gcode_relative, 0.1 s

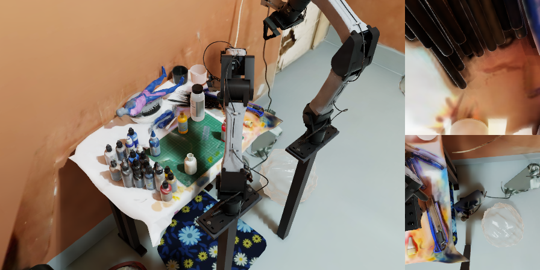R 269 -255 302, 44 0 -90, 0 -100 0, 92. L 302 -95 20, 0 -1 -100, 12 -99 1, 45. Camera -404 688 1018, 50 -45 -74, -67 -74 0

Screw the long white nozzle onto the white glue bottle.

T1 G91 G1 X0.0 Y0.0 Z0.0 A0.0 B0.0 C0.0 S92.2
T2 G91 G1 X-0.4 Y-0.1 Z-0.3 A0.0 B0.0 C0.0 S45.4
